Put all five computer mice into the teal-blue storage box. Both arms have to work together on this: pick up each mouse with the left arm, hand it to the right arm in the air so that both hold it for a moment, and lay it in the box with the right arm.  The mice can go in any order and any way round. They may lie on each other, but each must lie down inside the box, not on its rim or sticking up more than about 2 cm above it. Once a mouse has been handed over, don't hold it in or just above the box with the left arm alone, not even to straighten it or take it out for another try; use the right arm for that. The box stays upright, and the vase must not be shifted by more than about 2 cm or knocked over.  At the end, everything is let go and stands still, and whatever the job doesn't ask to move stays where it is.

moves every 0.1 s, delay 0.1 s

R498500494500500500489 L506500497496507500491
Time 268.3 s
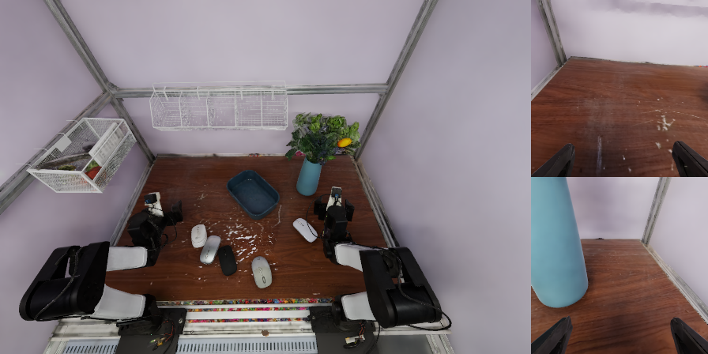C551 R567669364528525593596486475089 L397673362497527596600493506089

R496500488500500500489 L513501493492514500491
R493500480500500500494 L522498488489521501500
R491497475 L531496487489525502500
R493496474498499501500 L540498482488527503500
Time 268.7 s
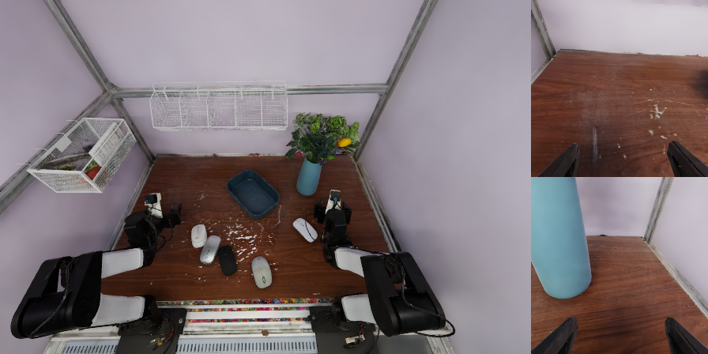C551 R565670362526526593596486477078 L398674360504534594600493499080

R495498475495498503500 L546504477486528503500
R499500483495499503500 L536506481488521503500
R496507483491496503500 L537504481489521503500
R493514482487493504500 L538502479489521504500
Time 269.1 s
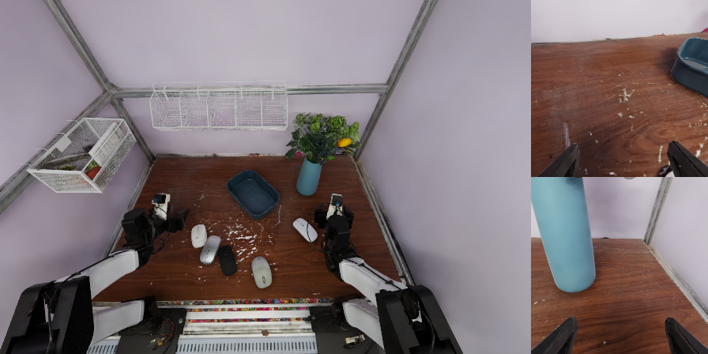C551 R563666354524525594597487479078 L410674354525545586597494475080

R493512484488494504500 L532498483492518503500
R492510484488492504500 L534496482492520504500
R492513483486491504500 L535498480491521505500
R490509483485490504500 L540497477490525506500
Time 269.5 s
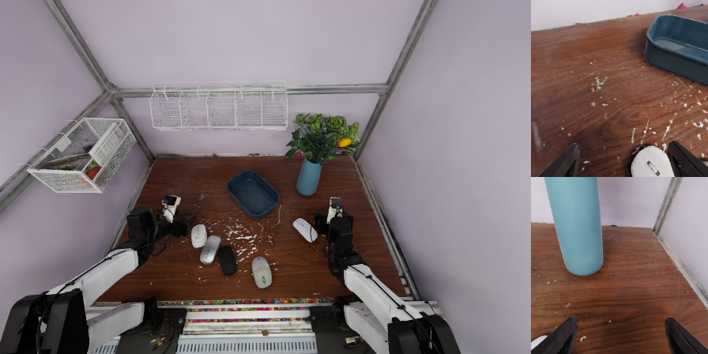C551 R561668349517535592598487487078 L419675349537555575591494460080

R488504484485489504500 L540495476490526507500
R486502486485488503500 L537496476490526508500
R486503486485488503500 L535498475490526508500
R485505486485487502500 L532501475490526509500
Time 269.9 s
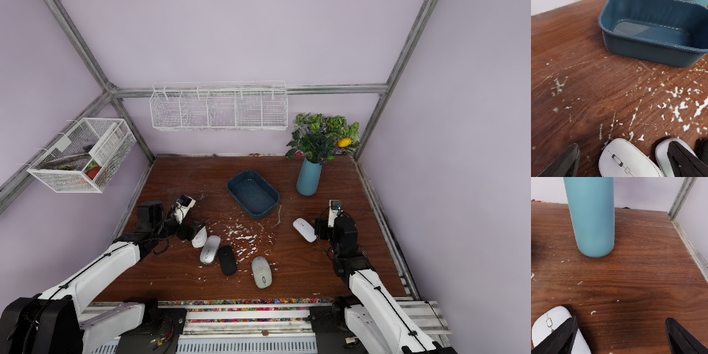C551 R558670345507548588599490497078 L431674344549564559580496440080

R485505487485487501500 L530503475489526510500
R485503490485487501500 L528503476489527510500
R484501492486487501500 L527501477490527510500
R485502494486487500500 L524501477491526511500
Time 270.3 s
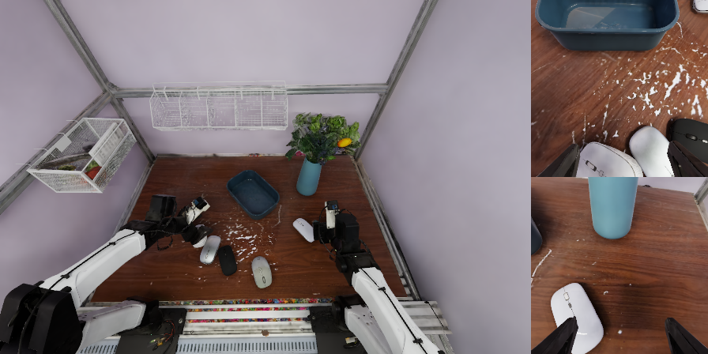C551 R554672341497560580599492510078 L440674339554575540563496422080

R485503495486487500500 L522501477492526511500
R486503495486487500500 L519501478493526512500
R487502496487487499500 L516501480493525513500
R488502497488486499500 L514501481494525514500
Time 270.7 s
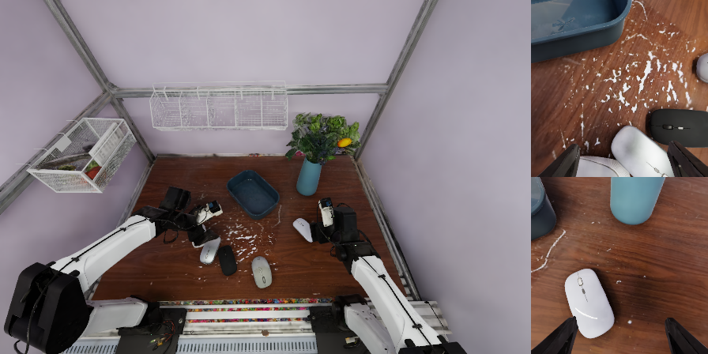C551 R550674340488572569597494523078 L448674334553582520541496409080

R489503497488486499500 L512501481495525514500
R490503498487486498500 L510502482496525515500
R491503498487486498500 L508502482496525515500
R492502498488486498500 L507502483497525516500
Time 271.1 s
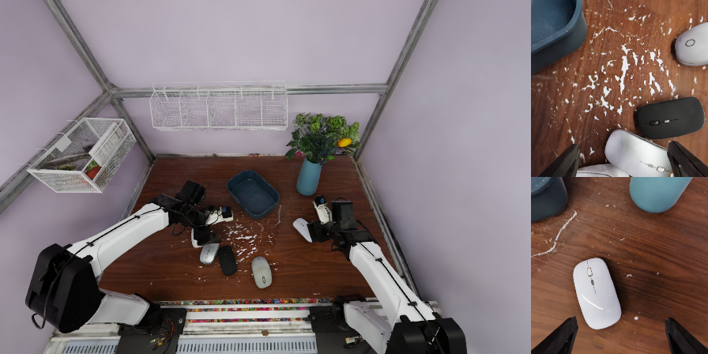C551 R548676340483581557594496535078 L454674331545589506518498402080

R492503496488486498500 L506501484498525516500
R493503496488486497500 L505501484498525516500
R493503496487486497500 L503500485499525516500
R494503496487486496500 L501501486500524516500
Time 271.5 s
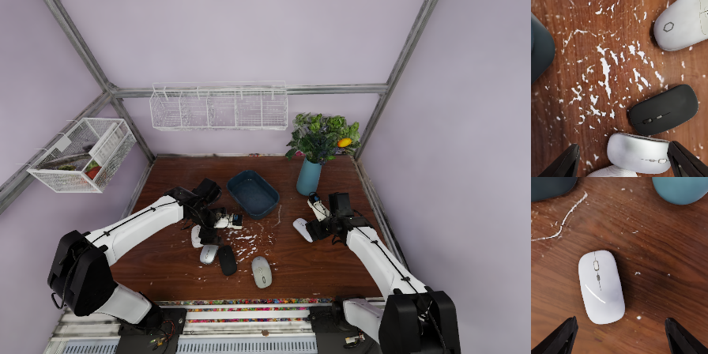C551 R547678340480587546589497545078 L458674329533594498496499400080

R494503495487486496500 L500501486500524516500
R495503494487486496500 L500500487501525515500
R495503493487486495500 L500500489502525515500
R495503493490489497500 L499500489503525515500
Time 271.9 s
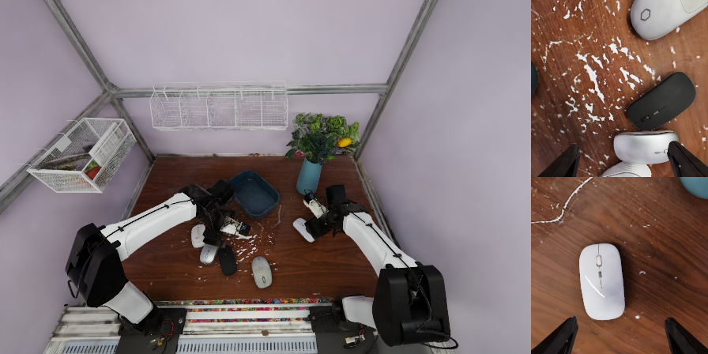C551 R546680341480593531583499556078 L461674326518598495470501405080

R495504493493492498500 L498500490503524515500
R496504494496495499500 L498500491504524515500
R496503496497497500500 L498499492505524515500
R496504497498498500500 L497499493506525515500
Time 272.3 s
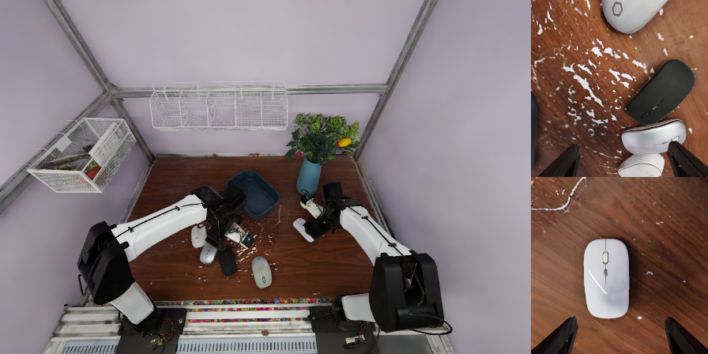C551 R545682341480595525579501562078 L463675325505600499448502415080

R497505498 L497499494506525514500
R497504498 L497499495506522513500
R498504497 L497499495505519511500
R498504496 L496499496503513509500
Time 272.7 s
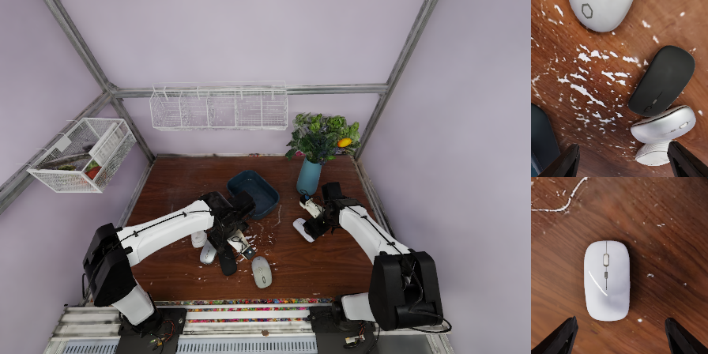C551 R545682341480595525578500562078 L465674323495600508429502429080

R498504496 L495500497500508506500
R498503496 L494500497499504505500
R499502496 L495500496498502504500
R499501496 L495500496498502504500
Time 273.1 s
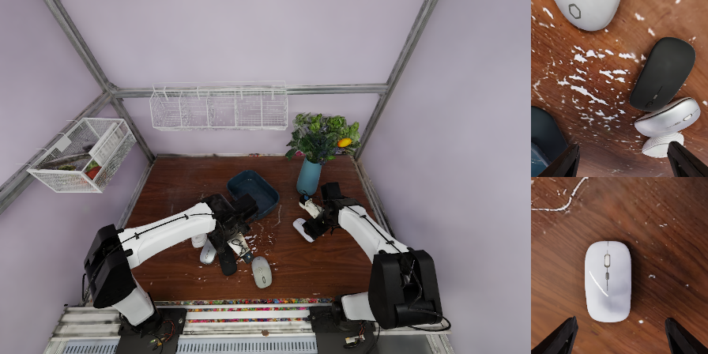C551 R544683341480595524578501563078 L465674323492599512424502435080

R500501496 L496501495497502503500
R500501497 L496500496497501503500
R500500498 L498500496498501502500
L499499497
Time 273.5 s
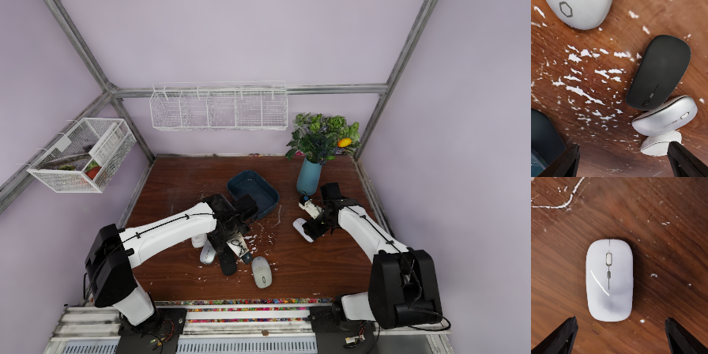C551 R544683340480595523578501563078 L464674323490599511423499436080

hold
hold
hold
hold
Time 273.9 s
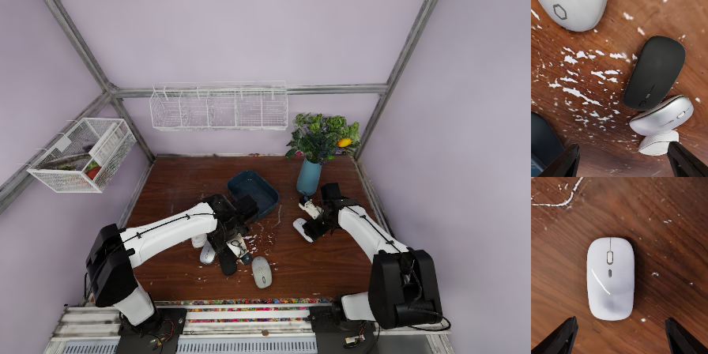C551 R544683340480595522578502563078 L464674322489599510423498436080

hold
R494508502
R489516504
R485524505
R485527508
R489522511503504500500
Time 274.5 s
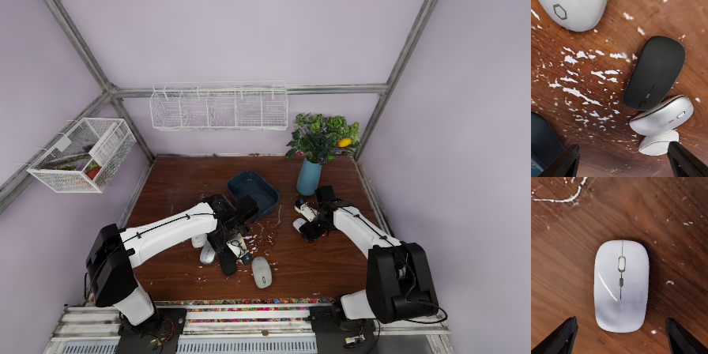C551 R541689339479596519576503565078 L464674322489599510423498436080

R494518514504505500500
R498513514504505500500
R500510513504504499500
R497506506503503499500
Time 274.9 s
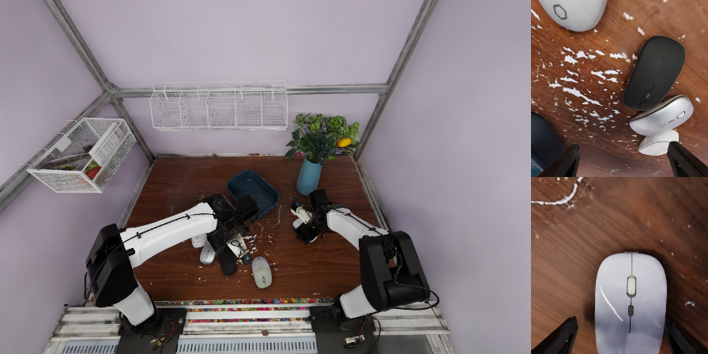C551 R538695340479596520576504564078 L464674322489599510423498436080

R493503501503503499500
R489501496502503499500
R488500494502503499500
R482497491503504499500
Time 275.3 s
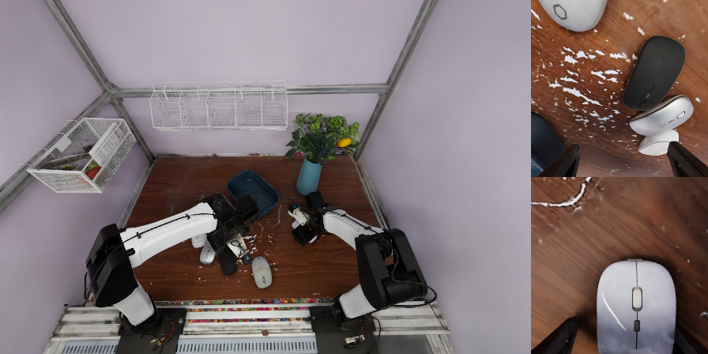C551 R535697339479596519576503565078 L464674322489599510423498436080

R477496488503504500500
R473496485503505500500
R474496485503506500500
R475496487503506500500
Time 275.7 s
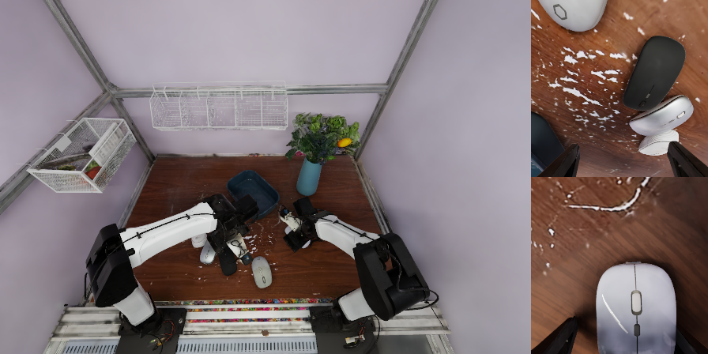C551 R526697333479596519574503567078 L464674322489599510423498436080

R475496487503507500500
R474496488503507500500
R474496487504507501500
R478496490504507501500
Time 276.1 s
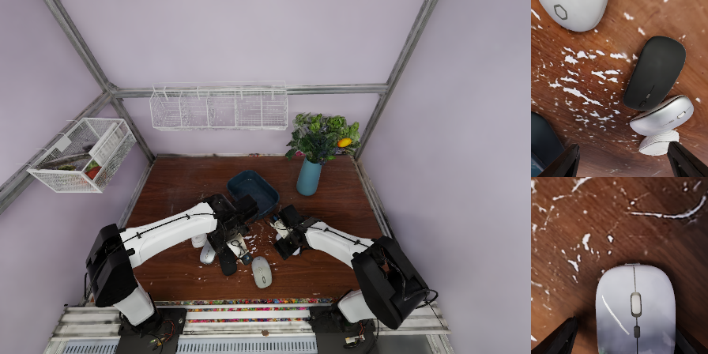C551 R516697327480596519574502567078 L464674322489599510423498436080

R481496493504507501500
R487496498503507501500
R491496501503507501500
R498493507504506501500
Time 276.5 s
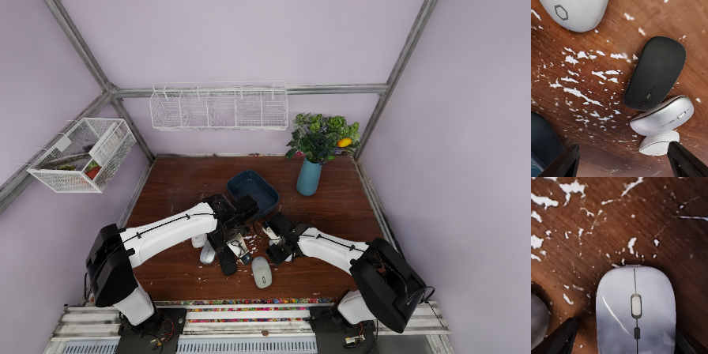C551 R510697322480596519575502566078 L464674322489599510423498436080

R503491511504505501500
R504478511504504501500
R503465510504504501500
R505451511503504501500
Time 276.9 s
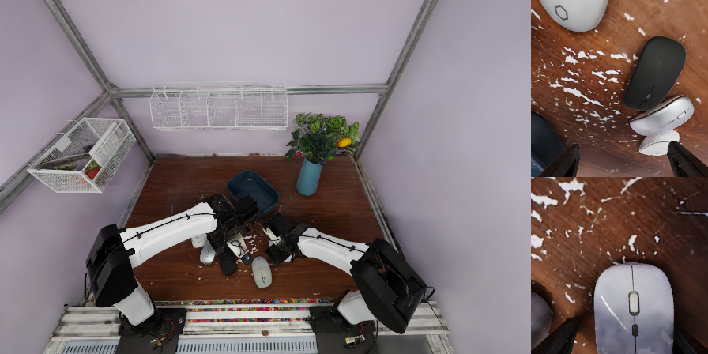C551 R510696321481596519576502565078 L464674322489599510423498436080

R509446512503505500500
R514454509501505499500
R527466505499506497500 L509500500
R537474504497507495500 L517499499
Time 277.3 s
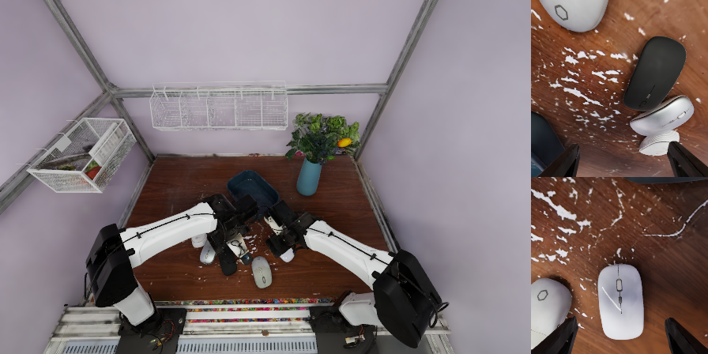C551 R511682325479595522578503562078 L464674322489599510423498436080

R535479504497506496500 L519501498
R534479505498506497506 L525507495
R533481506498505497506 L530511493497499504500
R528483505499504498500 L527511493497498504500
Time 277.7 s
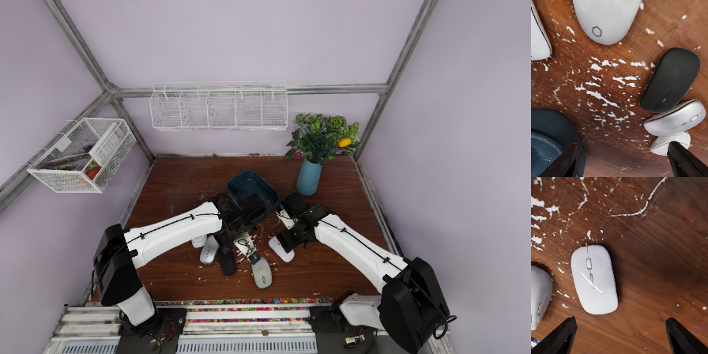C551 R523677326486597518583502555082 L472671323493599513422503437080

R528483506499505498500 L529509492497498503500
R529483506499505498500 L529509492497497504500
R522485506500504499500 L522509494497498504500
R523485506499505499500 L522511493497498505500
